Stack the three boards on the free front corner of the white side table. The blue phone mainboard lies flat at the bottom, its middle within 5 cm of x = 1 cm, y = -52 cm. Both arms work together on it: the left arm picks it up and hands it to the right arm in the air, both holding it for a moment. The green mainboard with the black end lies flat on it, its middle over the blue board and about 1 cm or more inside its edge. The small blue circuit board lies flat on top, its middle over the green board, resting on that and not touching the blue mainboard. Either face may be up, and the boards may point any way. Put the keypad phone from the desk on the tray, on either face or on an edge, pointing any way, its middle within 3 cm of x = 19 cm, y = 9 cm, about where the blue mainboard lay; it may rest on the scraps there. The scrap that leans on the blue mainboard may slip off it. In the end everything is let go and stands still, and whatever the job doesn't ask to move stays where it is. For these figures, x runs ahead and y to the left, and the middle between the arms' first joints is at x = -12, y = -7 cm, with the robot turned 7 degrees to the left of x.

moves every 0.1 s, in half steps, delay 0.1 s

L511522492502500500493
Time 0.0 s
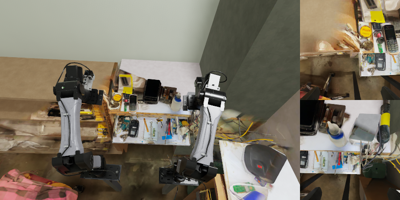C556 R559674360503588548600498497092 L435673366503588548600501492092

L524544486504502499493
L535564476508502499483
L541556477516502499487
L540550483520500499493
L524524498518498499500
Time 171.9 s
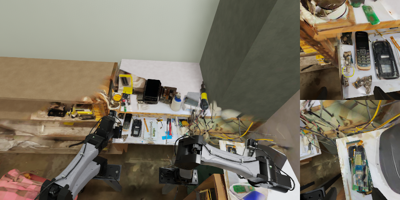C556 R606697303521579558594500465050 L456728354511574566599500484070

R496494503
R496496503
R496496503
R498496502
R498496500
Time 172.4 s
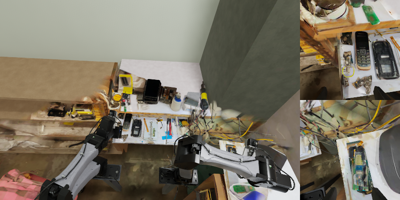C556 R606697303522579558594500465050 L456728354511574566599500484070

R498496500
R496496501
R498496502
R498496502
R498496502
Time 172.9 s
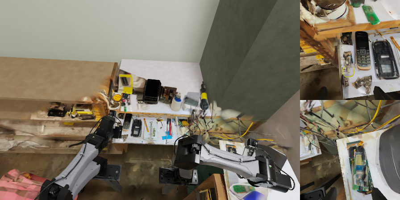C556 R606697303522579558594500465050 L456728354511574566599500484070

R498496500
R498496500
R498496500
R498496502
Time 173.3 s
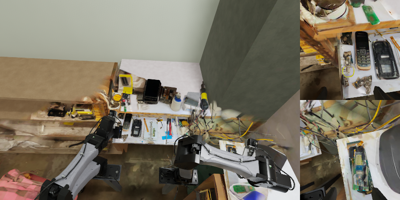C556 R606697303522579558594500465050 L456728354511574566599500484070

R498496502
R498496500
R498496500
R498496500
R498496500
R498496500
R500496500
done
